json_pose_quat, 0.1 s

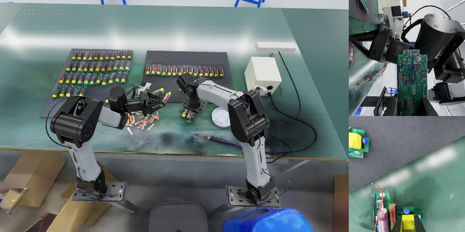R 397 -79 34, 26 -8 -96, -41 -91 -3, 14. L 342 69 164, 16 -99 0, 1 0 100, 27. Camera -131 3 836, 52 2 -86, 3 -100 0
{"right": {"position": [0.397, -0.079, 0.034], "rotation": [0.012, 0.968, -0.209, 0.137], "gripper": 0.014}, "left": {"position": [0.342, 0.069, 0.164], "rotation": [0.706, 0.703, 0.060, 0.056], "gripper": 0.027}}

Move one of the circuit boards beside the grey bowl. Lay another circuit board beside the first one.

{"right": {"position": [0.396, -0.080, 0.028], "rotation": [0.012, 0.969, -0.209, 0.131], "gripper": 0.000}, "left": {"rotation": [0.706, 0.703, 0.061, 0.055], "gripper": 0.016}}
